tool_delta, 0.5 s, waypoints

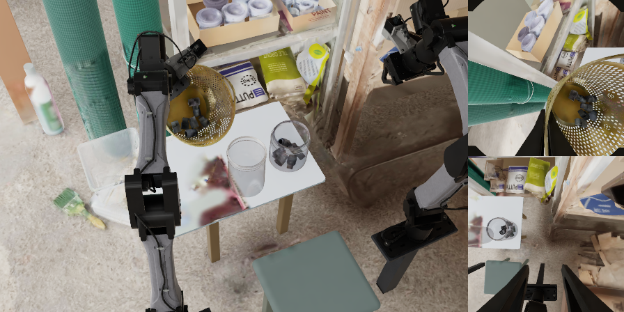R 390 931 936, -20 89 40, 91 2 42, 50. L -138 931 945, 17 60 78, 64 53 -56, 5. Camera 1566, 0 80 60, 100 0 0

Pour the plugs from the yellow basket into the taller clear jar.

R500500500500500500501 L627524484523522548495
